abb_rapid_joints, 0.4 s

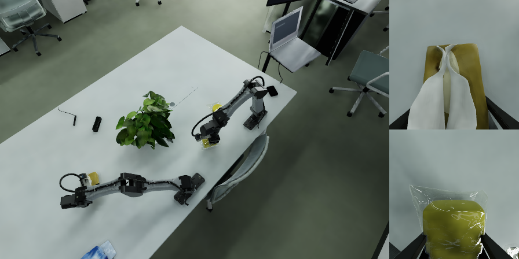R joints 74 106 71 -43 4 14, 111 31 47, 11 18 -98, 86 -51 1, 62. L joints 54 155 143 -67 37 79, 408 713 34, 57 -24 -78, -46 -89 -6, 82. Camera -266 579 1314, 34 -37 -86, -74 -68 0
T_ROB_R: MoveAbsJ [74.3,106.5,70.9,-42.8,3.6,14.4], vmax, fine, tool0;
T_ROB_R: g_MoveTo 62.3;
T_ROB_L: MoveAbsJ [53.9,155.4,143.0,-66.9,37.4,78.8], vmax, fine, tool0;
T_ROB_L: g_MoveTo 81.7;

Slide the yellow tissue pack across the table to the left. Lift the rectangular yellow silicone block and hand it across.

T_ROB_R: MoveAbsJ [74.3,104.4,70.9,-43.4,3.6,14.3], vmax, fine, tool0;
T_ROB_R: g_MoveTo 55.2;
T_ROB_L: MoveAbsJ [53.9,151.7,142.6,-67.6,37.1,78.9], vmax, fine, tool0;
T_ROB_L: g_MoveTo 75.6;
